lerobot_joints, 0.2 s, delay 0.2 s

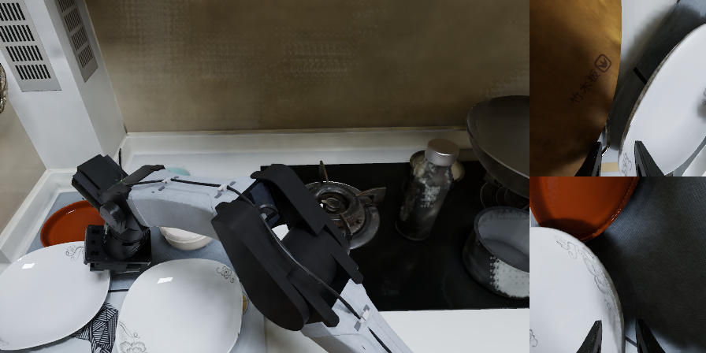R joints 54 143 121 -39 -13 42, 319 271 28, 9 51 -86, 29 -84 -47, 31. L joints 60 104 63 -56 27 17, 207 438 37, 35 -31 -89, 61 -64 46, 31. Camera -64 -11 569, 75 0 -66, -2 -100 -2
{"right_j1.pos": 53.9, "right_j2.pos": 143.2, "right_j3.pos": 120.8, "right_j4.pos": -39.4, "right_j5.pos": -13.4, "right_j6.pos": 41.6, "right_grip.pos": 33, "left_j1.pos": 60.4, "left_j2.pos": 103.8, "left_j3.pos": 63.3, "left_j4.pos": -55.7, "left_j5.pos": 27.0, "left_j6.pos": 17.4, "left_grip.pos": 33}

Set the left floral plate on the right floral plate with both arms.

{"right_j1.pos": 54.0, "right_j2.pos": 142.8, "right_j3.pos": 120.2, "right_j4.pos": -39.2, "right_j5.pos": -12.5, "right_j6.pos": 41.7, "right_grip.pos": 32, "left_j1.pos": 60.0, "left_j2.pos": 104.0, "left_j3.pos": 60.7, "left_j4.pos": -55.5, "left_j5.pos": 26.8, "left_j6.pos": 16.9, "left_grip.pos": 32}
